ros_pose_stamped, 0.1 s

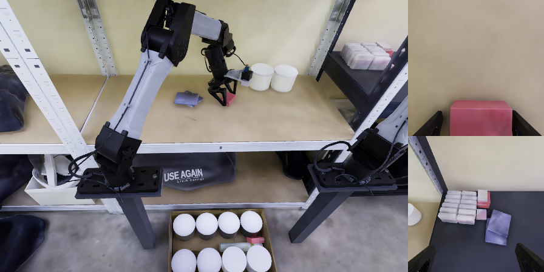R 274 -580 792, 84 0 -55, 1 -100 1, 95. L 355 -13 492, -24 -36 -90, -84 55 1, 79. Camera -316 121 974, 70 -5 -72, -4 -100 2
right_pose: {position: {x: 0.2743, y: -0.5804, z: 0.7916}, orientation: {x: 0.879, y: 0.004, z: 0.477, w: 0.001}}
right_gripper: {position: 0.0946}
left_pose: {position: {x: 0.3549, y: -0.0127, z: 0.4920}, orientation: {x: 0.464, y: -0.858, z: 0.102, w: 0.194}}
left_gripper: {position: 0.0792}

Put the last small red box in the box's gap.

right_pose: {position: {x: 0.2744, y: -0.5802, z: 0.7918}, orientation: {x: 0.879, y: 0.004, z: 0.477, w: 0.001}}
left_pose: {position: {x: 0.3524, y: -0.0098, z: 0.4928}, orientation: {x: 0.465, y: -0.859, z: 0.092, w: 0.194}}
left_gripper: {position: 0.0729}
